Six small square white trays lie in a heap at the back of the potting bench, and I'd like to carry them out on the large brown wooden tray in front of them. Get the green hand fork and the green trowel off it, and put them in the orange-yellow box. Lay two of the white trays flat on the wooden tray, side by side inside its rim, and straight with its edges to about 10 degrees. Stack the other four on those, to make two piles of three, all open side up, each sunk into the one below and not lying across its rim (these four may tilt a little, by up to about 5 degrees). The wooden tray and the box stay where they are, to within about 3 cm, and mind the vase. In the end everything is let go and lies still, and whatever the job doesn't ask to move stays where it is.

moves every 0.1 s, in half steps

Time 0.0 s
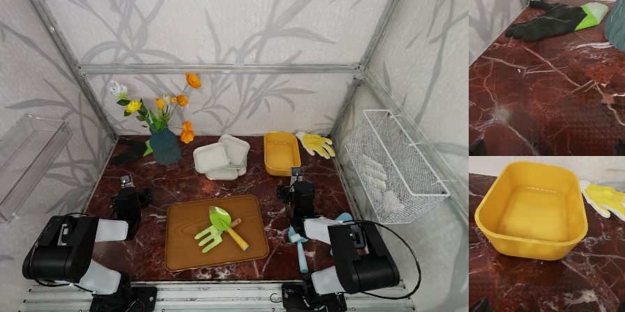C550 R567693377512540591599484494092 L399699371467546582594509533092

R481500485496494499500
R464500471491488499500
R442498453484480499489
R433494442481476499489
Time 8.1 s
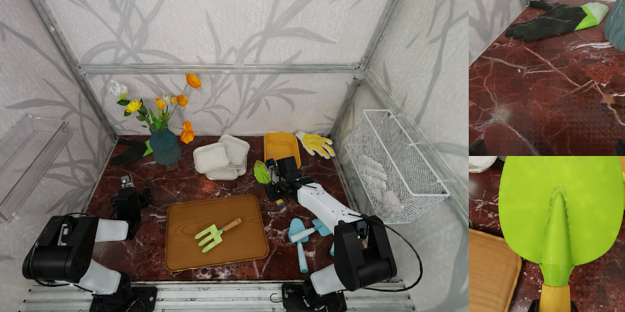C550 R543695370481585548593499538021 L399699371467546582594509533092

R539472582506506502490
R535474565507504500490
R531476565506506499490
R528474572506506499490
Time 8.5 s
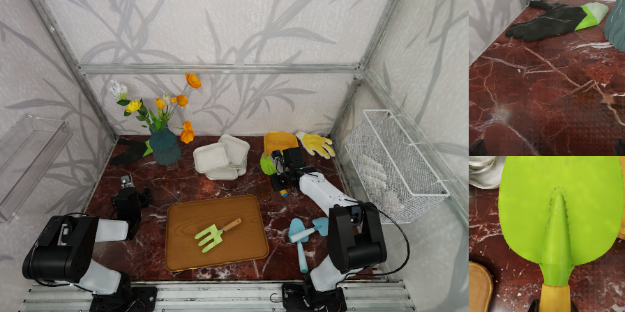C550 R549694380484585550595499532021 L399699371467546582594509533092

R531474589507508500490
R529478571504508501490
R529482568504508501490
R524482575503510499490
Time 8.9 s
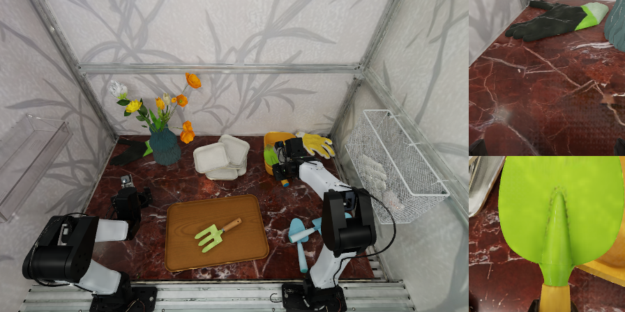C550 R553694391486585551596499528021 L399699371467546582594509533092

R527482591504512501490
R525484573504512501490
R529486568503514499490
R528488572501516498490
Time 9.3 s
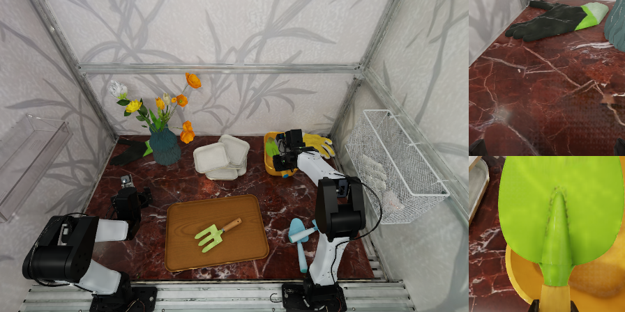C550 R555694402488585552597500523021 L399699371467546582594509533092

R532486592504518498490
R531488572504514498490
R531502555501514498490
R527510545499512497490
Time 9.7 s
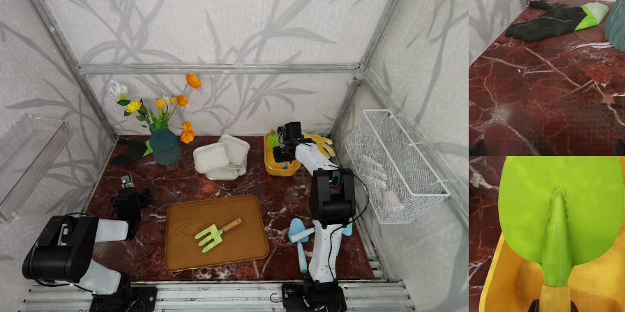C550 R557695413491584553598500518021 L399699371467546582594509533092

R522512549501512498490
R522512546502510497490
R521506536502510497490
R519500530504508498490
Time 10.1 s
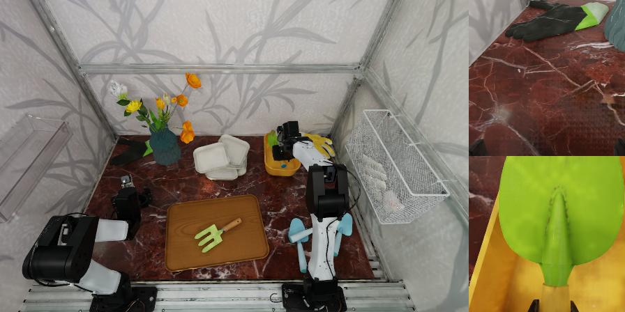C550 R558700418493585552599500514021 L399699371467546582594509533092

R518498524504506498490
R517500521504504498490
R516500523506504499490
R516500523507504497490
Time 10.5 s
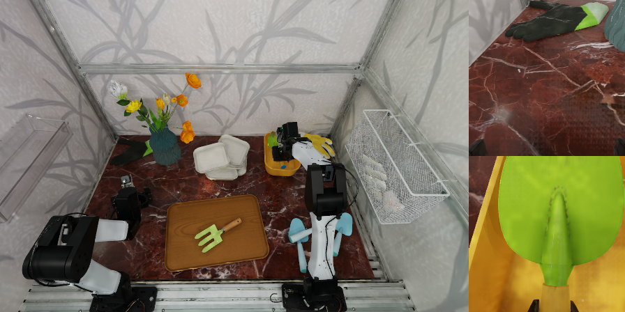C550 R559703418493586551599500514021 L399699371467546582594509533092

R515498525508504498490
R515496525508504498490
R514494522507504497490
R515492517507504497490
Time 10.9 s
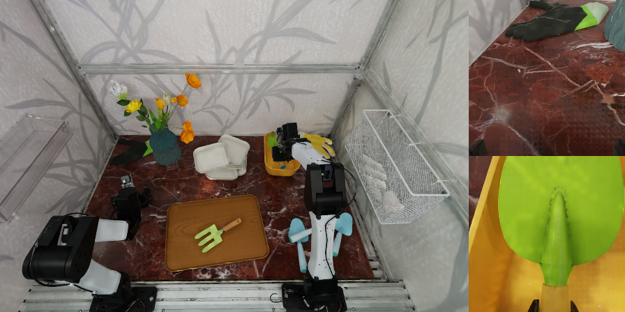C550 R559704419493585551599500514021 L399699371467546582594509533092

R515488517507504497490
R515486517507502497490
R513488516506502499490
R514488515506502499490
R514488515506502499490
R514488515507504497490
R513488516507504497490
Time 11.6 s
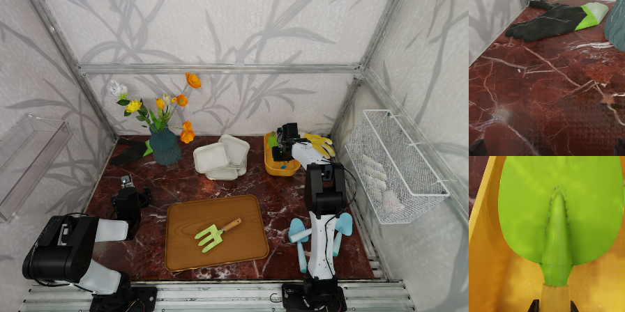C550 R559704420493585552599500513021 L399699371467546582594509533092

R513488516505502496490
R513488513
R513488513
R513488513
R513488513
R513488513
R513488513
R513488513
R511488512
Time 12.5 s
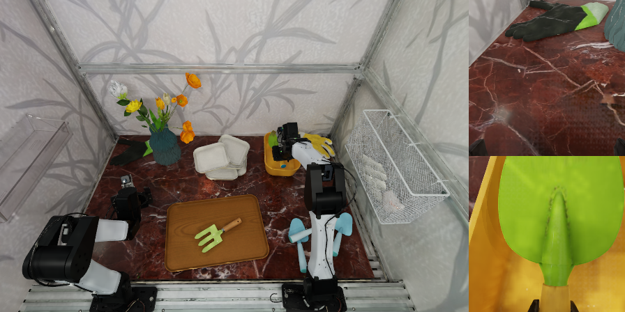C550 R560704421494585553599499513021 L399699371467546582594509533092

R509492508
R505496503
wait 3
R503520499500496500490
R506540499500492500490
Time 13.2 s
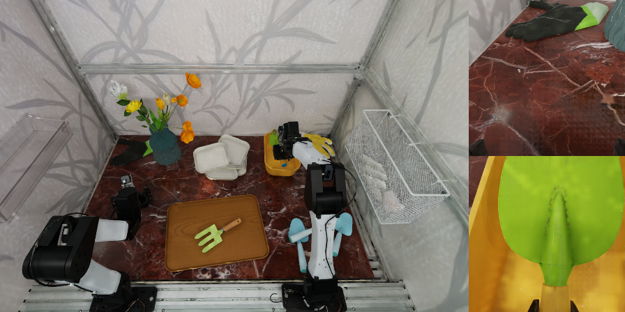C550 R561703422495584554599498512021 L399699371467546582594509533092

R507558497500490500490
R506574495497492501490
R499572494499492502490
R491562499501494503490
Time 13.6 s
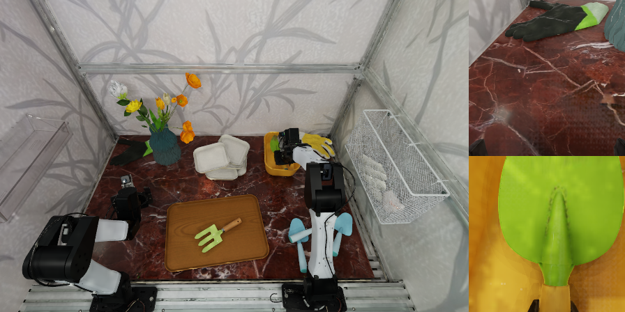C550 R563713421495585552599497514021 L399699371467546582594509533092

R490536500502494504490
R489516502505494503490
R490506500504494505519
R491510496502496504519
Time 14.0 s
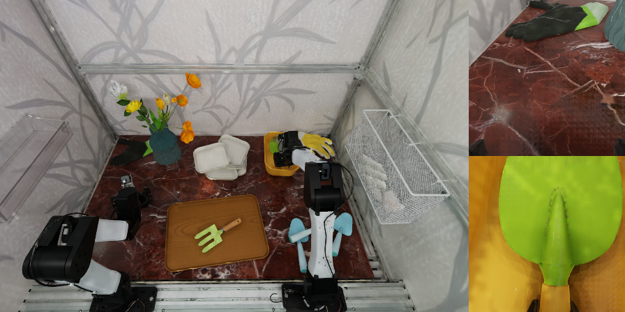C550 R563715422495584554599497515021 L399699371467546582594509533092

R490508493499496504517
R492512490
R492514487496496502500
R492514487496496502500
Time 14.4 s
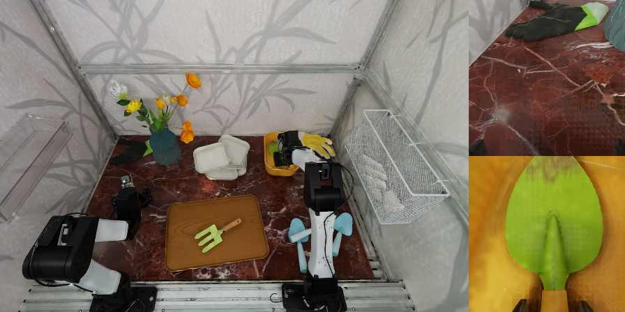C550 R563715423495583555599497515038 L399699371467546582594509533092

R492490483496496502500
R493466478495496504500
R495434472495496504500
R494398469
R490368469502494504500
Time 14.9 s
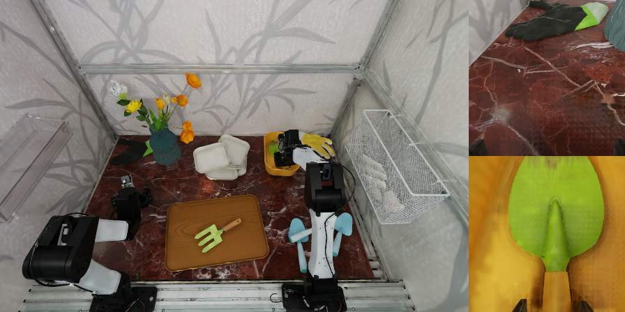C550 R563711420495586551599497515038 L399699371467546582594509533092

R485354465507492505500
R470386448505478503500
R457422432501462503500
R444458418496450502500
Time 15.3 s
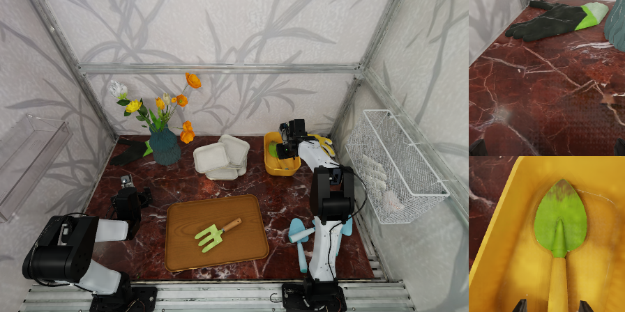C550 R561694418492582556598496521038 L399699371467546582594509533092

R436480406492442502500
R428482403493438503500
R421476403496436502500
R418468403499434504500
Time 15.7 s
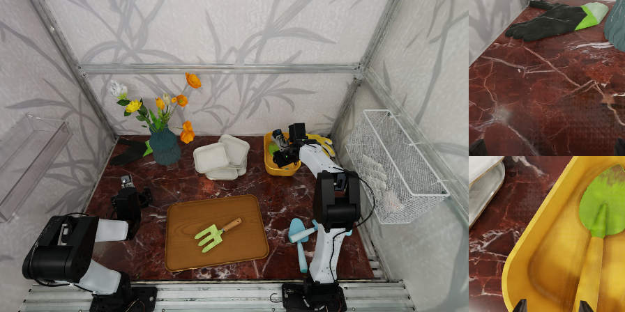C550 R553693407477585548588496547038 L399699371467546582594509533092

R419466402499434504500
R423472399499434504500
R424478398497434505500
R424484395497434505500
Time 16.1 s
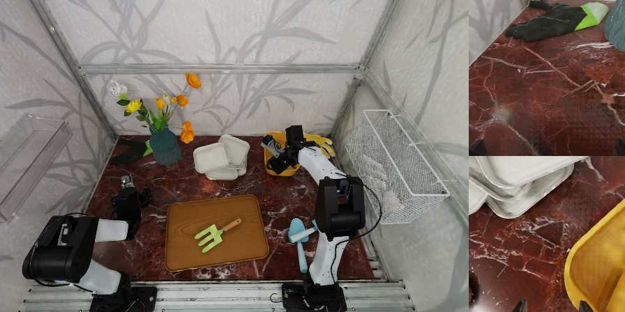C550 R543690397465584541571495571038 L399699371467546582594509533092

R423486392497434505500
R426488389494434505500
R427488390494436505500
R430490389495436507500
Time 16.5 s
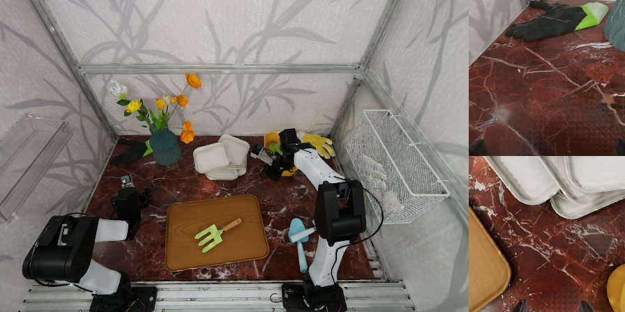C550 R533689388455585529547495588038 L399699371467546582594509533092

R431494385494436505500
R432496383494436505500
R433496384494436505500
R436500384493438507500
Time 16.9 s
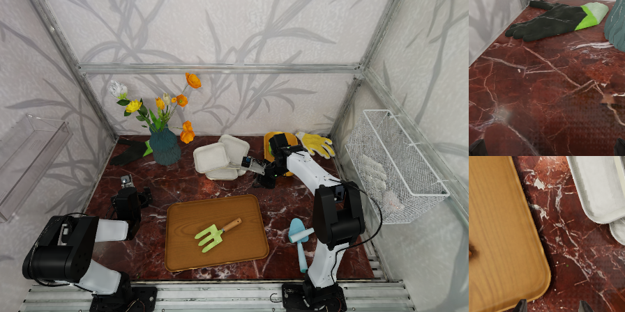C550 R522690377450585514519495598038 L399699371467546582594509533092

R439502383493438507500
R439504383491438506500
R442504383491438506500
R443506384491438506500
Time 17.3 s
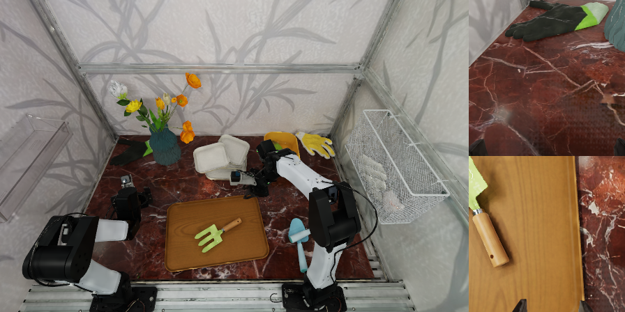C550 R511692366448585500489493599038 L399699371467546582594509533092

R446510384489440505500
R453518388488440504500
R457528393486442503500
R475526415484458502500
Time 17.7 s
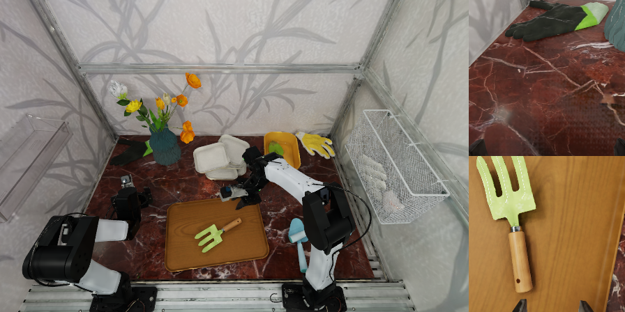C550 R501693355449585488462491592038 L399699371467546582594509533092

R484536428483472500500
R488538436483482500500
R487540438482488502500
R485540444482490502500
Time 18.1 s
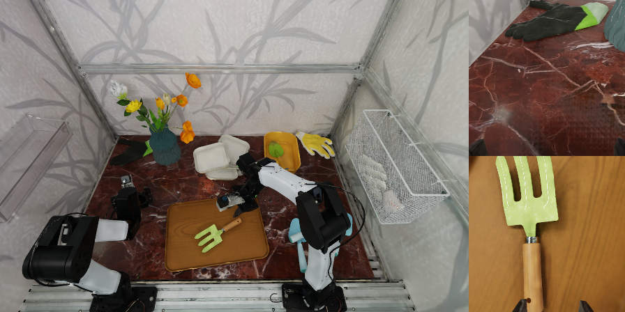C550 R498699350452586482453492588038 L399699371467546582594509533092

R488534453484492502500
R491528460486496503500
R494526459486496503500
R495524461484498502500
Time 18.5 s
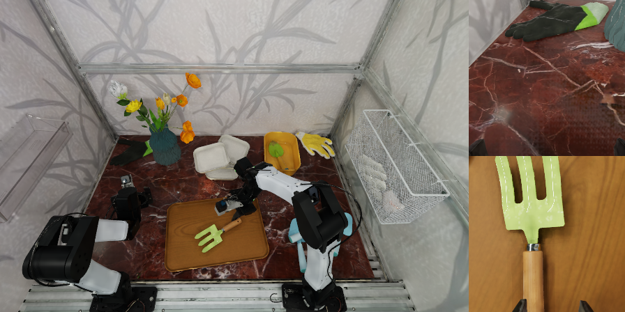C550 R496702349452586482452491587038 L399699371467546582594509533092

R497524462484498502500
R497526462483498500500
R499524458483500500500
R499516458483500500500
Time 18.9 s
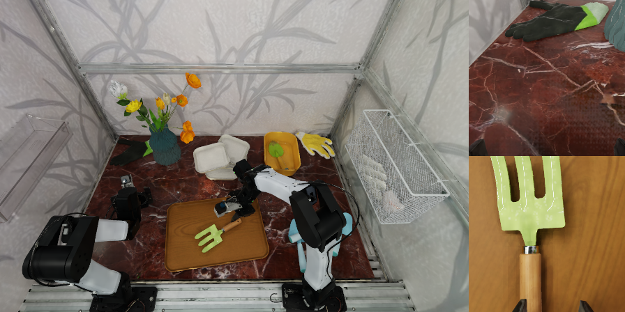C550 R496705348451586482451491587038 L399699371467546582594509533092

R501510460483500500500
R501506462483500500500
R501506462481500499500
R503506461481500499500
R503506461481500499500
R503504461481500499500
R503504461481500499500
R503504461481500499500
R503504461481500499500
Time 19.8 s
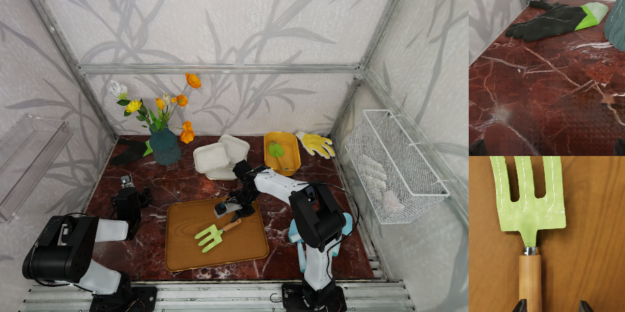C550 R496705348451585482451490587038 L399699371467546582594509533092

R503504461481500499500
R503506463483500500500
R505504472487500498500
R504502483491500499500
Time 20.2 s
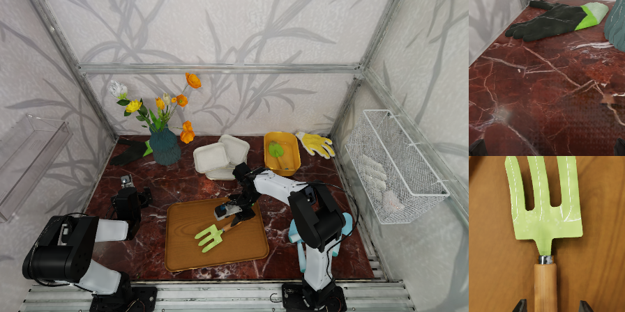C550 R496706344451584477451496587038 L399699371467546582594509533092

R501500491
R500500493
R501500496
R501500496
R501500496
R501500496
R501500496
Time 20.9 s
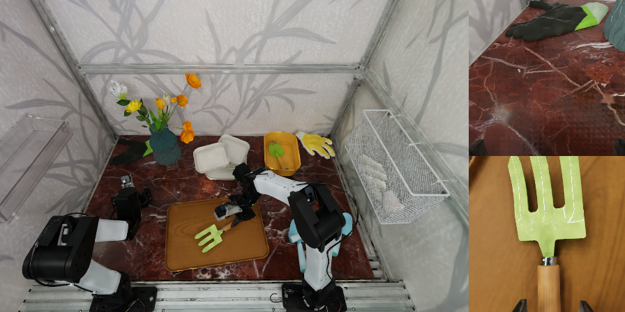C550 R496706344451584476451497587038 L399699371467546582594509533092

hold
hold
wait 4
R497514498
R493528495500496500500
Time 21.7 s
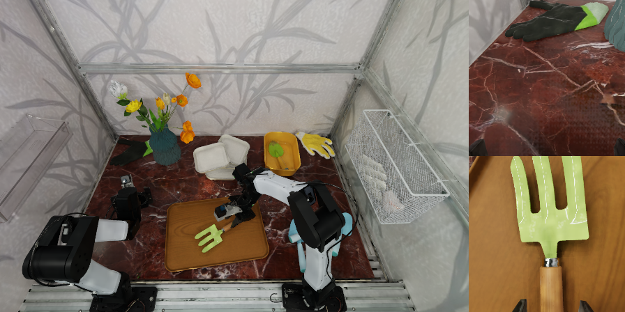C550 R496707343452584475451498587038 L399699371467546582594509533092

R492544494
R488550497503494502500
R487546501506494502500
R485540504508492503500
